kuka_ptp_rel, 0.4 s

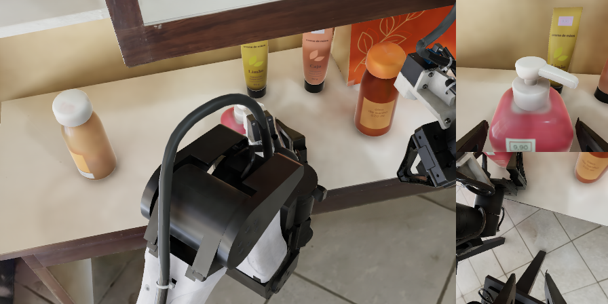R joints -33 72 59 -74 -27 -42, 211 -224 156, 29 35 -89, 23 -93 -29, 27. L joints -48 133 45 79 -50 -7, 398 -62 40, 99 5 -11, 5 -100 0, 91. Camera -114 33 759, 56 -7 -82, -22 -97 -7

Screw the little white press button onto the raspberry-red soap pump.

R: GRIP(26.6)
L: PTP_REL {A1 -3.77, A2 -1.89, A3 -4.67, A4 1.78, A5 -3.68, A6 -1.14}
L: GRIP(91.8)
